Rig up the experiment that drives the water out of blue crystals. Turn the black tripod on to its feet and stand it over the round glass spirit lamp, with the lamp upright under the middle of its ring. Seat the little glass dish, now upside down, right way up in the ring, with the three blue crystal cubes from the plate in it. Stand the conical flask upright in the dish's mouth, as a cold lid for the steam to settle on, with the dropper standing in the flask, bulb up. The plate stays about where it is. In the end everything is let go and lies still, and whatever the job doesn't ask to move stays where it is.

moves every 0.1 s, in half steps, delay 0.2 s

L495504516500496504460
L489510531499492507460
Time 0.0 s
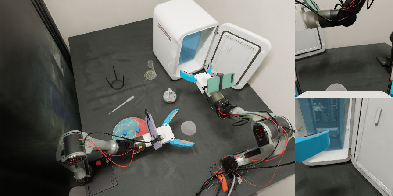C557 R561680419469512594595501531157 L546693336594500533533511406158

L470518571499482519460
L453516606498472526460
L431512633496464530460
L417512641493462533460
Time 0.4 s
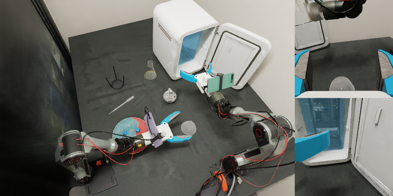C557 R561680419469512594595501531157 L542698344591510540538514409095

L404514637489462534476
L395514628484464534491
L384514618480466534500
L378514610477468533500
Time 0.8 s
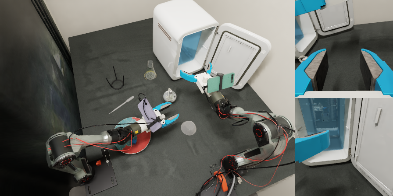C557 R561680419469512594595501531157 L529701365579526555552518417056

L372518599473470533500
L369520590468472533500
L365530578462478534500
L363536570457482535500
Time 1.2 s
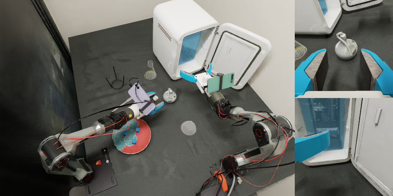C557 R561680419469512594595501531157 L506705386558551564565518426056

L364554556449488537500
L364566542445492537500
L375568525444498535500
L387564514446502530500
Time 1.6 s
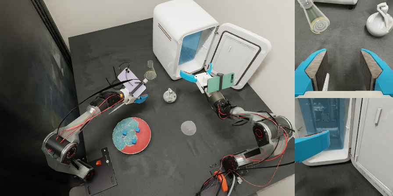C557 R561680419469512594595501531157 L483711399539575553570514429056

L423546501460504519500
L454528491474504512500
L481512490488504507500
L495500491495504503500
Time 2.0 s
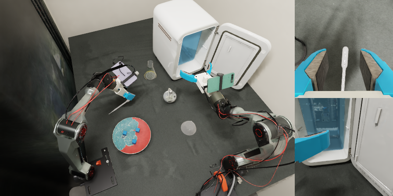C557 R561680419469512594595501531157 L468720402529589535569506428056

L500496496
L500496496
L500498496
L500498496
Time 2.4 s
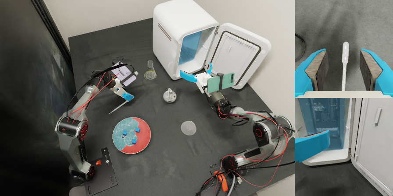C557 R561680419469512594595501531157 L467720401528591532568505427056

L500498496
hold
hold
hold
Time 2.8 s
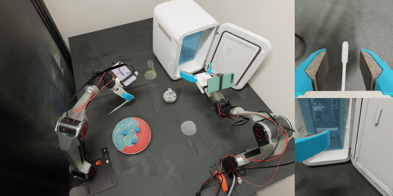C557 R561680419469512594595501531157 L467720400528591531568504427056

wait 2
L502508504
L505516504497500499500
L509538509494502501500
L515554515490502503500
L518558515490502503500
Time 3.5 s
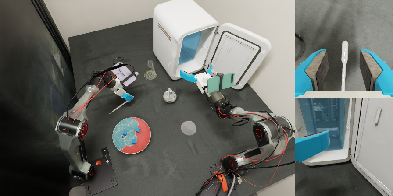C557 R561680419469512594595501531157 L467722401527592529567504426056

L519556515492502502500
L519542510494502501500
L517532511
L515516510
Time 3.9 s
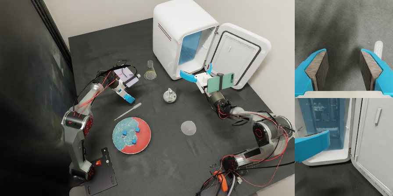C557 R561680419469512594595501531157 L468732402525594523567500425056

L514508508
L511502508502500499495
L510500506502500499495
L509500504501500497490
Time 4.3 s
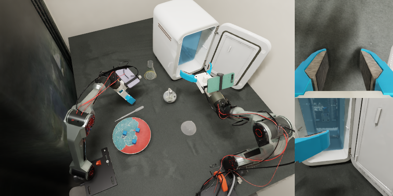C557 R561680419469512594595501531157 L469735403525594522566500425054

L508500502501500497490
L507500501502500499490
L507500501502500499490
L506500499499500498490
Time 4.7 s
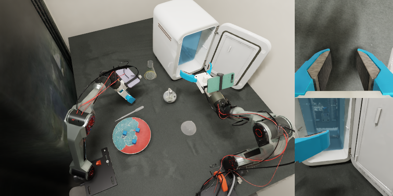C557 R561680419469512594595501531157 L469735403525594522566500425040

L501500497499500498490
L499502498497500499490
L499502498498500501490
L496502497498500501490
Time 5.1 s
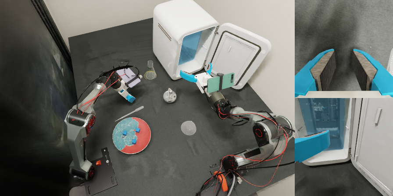C557 R561680419469512594595501531157 L470734404526594523566500425025

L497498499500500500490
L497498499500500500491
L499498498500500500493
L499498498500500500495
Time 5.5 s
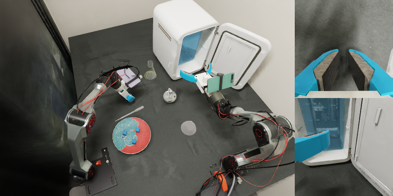C557 R561680419469512594595501531157 L470735404526594523566500425010

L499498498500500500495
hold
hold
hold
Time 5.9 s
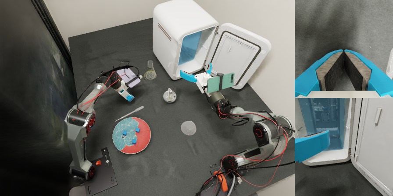C557 R561680419469512594595501531157 L470735403526594522566500425000

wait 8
L499494498500500500540
L498488496500500500540
L505472477500504500540
L512460459500506500524
L531452431502512499510
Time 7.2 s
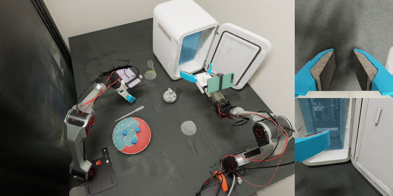C557 R561680419469512594595501531157 L470733402526594522566500425045

L549452407502520499500
L555458404504524500500
L553460409508524498500
L536474441506516499500
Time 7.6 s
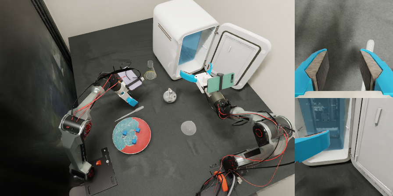C557 R561680419469512594595501531157 L476725390529593521559500419054

L524484469506510499500
L513492495504504498500
L508496502
L506498506
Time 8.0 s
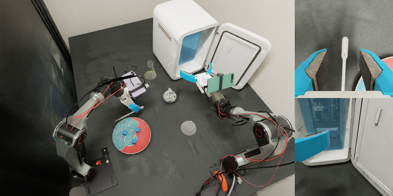C557 R561680419469512594595501531157 L480721381531593521553502415054

L506498506
L507498505
L506498506
L506498506
L506498506
L505498504
L504500503
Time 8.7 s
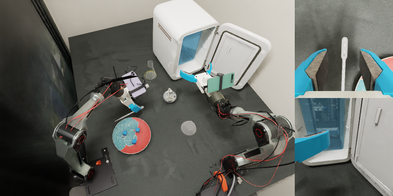C557 R561680419469512594595501531157 L480721382531593522553502415054

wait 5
L503508501
L504516503
L511536508496502502500
L517558507493502504500
L516566505491502505500
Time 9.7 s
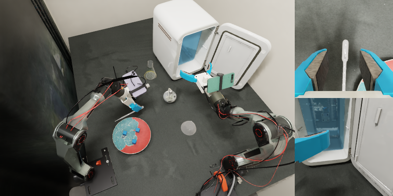C557 R561680419469512594595501531157 L481722383532592523552503415054

L517560507493502504500
L513546507
L509536504
L505522502
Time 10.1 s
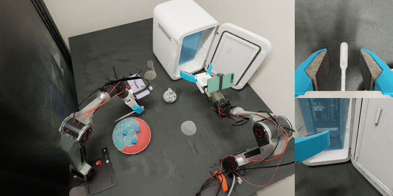C557 R561680419469512594595501531157 L484731384530594518551500414054

L501516497
L497512495496500502495
L496510493496500502495
L496510493496500502490
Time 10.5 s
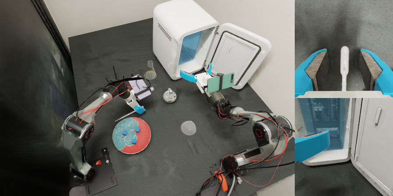C557 R561680419469512594595501531157 L485734385530593519551501414053

L496506493496500502490
L496504493496500502490
L497504495498500501490
L497502495498500501490
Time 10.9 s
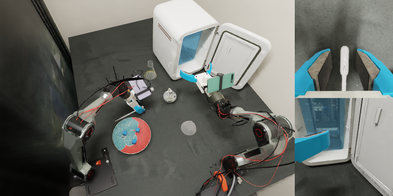C557 R561680419469512594595501531157 L485734385530594518551500414039

L498502496498500501490
L498502496498500501490
L498502496498500501490
L500500500500500500490
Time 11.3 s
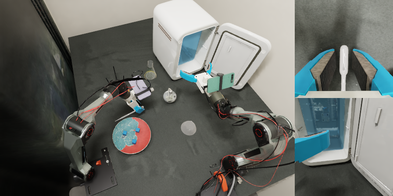C557 R561680419469512594595501531157 L485735385530594518551500414026

L498500501500500500490
L499500503500500500492
L499500503500500500494
L499500503500500500495
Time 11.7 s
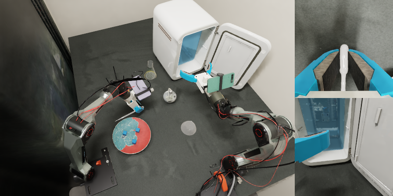C557 R561680419469512594595501531157 L485735384529594517551500414011

L499498503500500500495
L499498503500500500495
L499498503502500499495
L498498501502500499505
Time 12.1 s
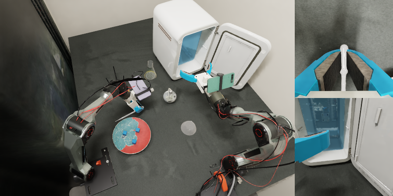C557 R561680419469512594595501531157 L485735384529594517551499414008

hold
hold
hold
hold
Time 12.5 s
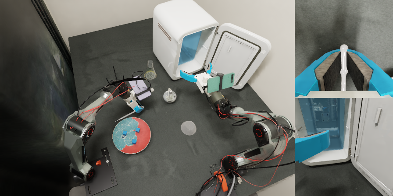C557 R561680419469512594595501531157 L485735384529594517551499414008

hold
hold
hold
hold
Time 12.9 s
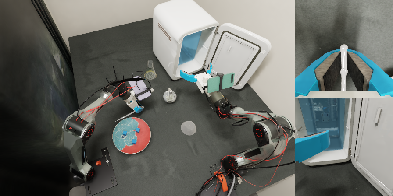C557 R561680419469512594595501531157 L485735384529594517550500414008

L503490501
L500482500
L501452506504498498500
L502426508
L506394531516492491500
L505378552526488486500
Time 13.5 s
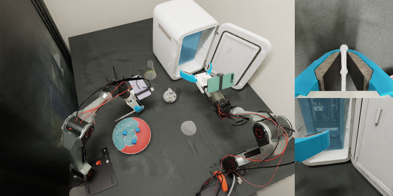C557 R561680419469512594595501531157 L486732385530594518550500414008

L505366572539482479500
L508356589546480475500
L512350601549478473500
L515346606550478470500
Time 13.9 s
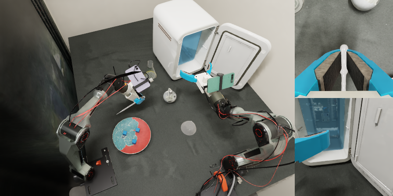C557 R561680419469512594595501531157 L488710393538585536557509418008

L515346608549476469500
L514346609548476467500
L516346612549476464500
L517346614550478462500
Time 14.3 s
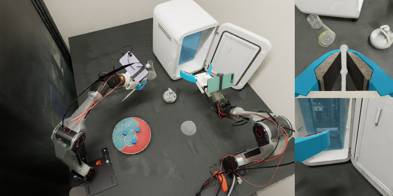C557 R561680419469512594595501531157 L491691408545569557566517427008

L521352623549478457500
L524360628549478453500
L530382634548478446500
L535394636548480442500
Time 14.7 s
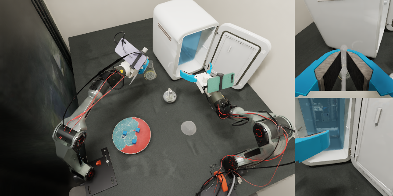C557 R561680419469512594595501531157 L495668426548541578578520441008

L539418629549484439500
L540434619549488439500
L537464580539494451500
L531488549532498467500
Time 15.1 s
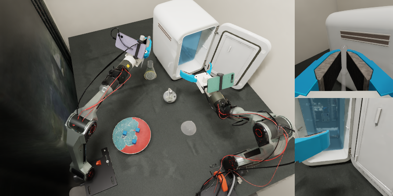C557 R561680419469512594595501531157 L499655449544505590589507456008

L519492519519500481500
L514484504514502488500
L509474495510502492500
L510470492508502493500
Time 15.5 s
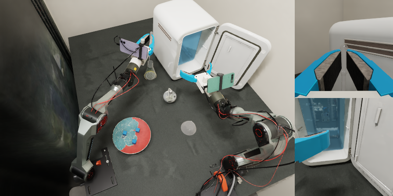C557 R561680419469512594595501531157 L503658459541487590591498459008

L510478492505502497500
L511482494
L511482494
L511482494
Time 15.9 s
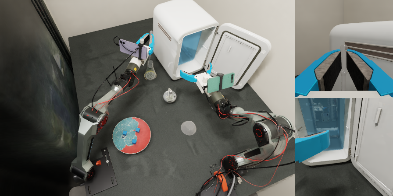C557 R561680419469512594595501531157 L503657459540485590591497459008

L507486496
L504492498
hold
hold
